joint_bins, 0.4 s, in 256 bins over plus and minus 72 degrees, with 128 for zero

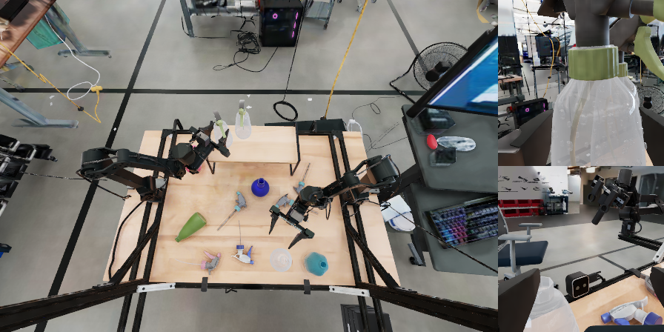R joints 13 104 27 77 -43 -2, -196 -102 164, -82 57 -3, 57 82 3, 79. L joints 17 81 30 62 -39 10, 208 128 282, 82 -55 14, -55 -83 -4, 55. Camera -253 8 928, 42 1 -91, 1 -100 0

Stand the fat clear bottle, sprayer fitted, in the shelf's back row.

116 168 146 149 76 129 254 132 129 128 129 129 128 46
